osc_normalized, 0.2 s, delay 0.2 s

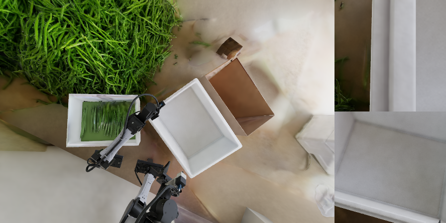R 181 -253 631, 75 -34 -57, -42 -91 0, 78. L 483 -91 424, 57 -39 -73, -63 -78 -7, 24. Camera 362 -82 1232, 14 -10 -99, 25 -96 13

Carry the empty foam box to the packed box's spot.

[0.000, 0.000, 0.000, 0.000, 0.000, 0.000, -0.67, -0.055, 0.253, 0.073, -0.012, -0.025, 0.097, 1.00]
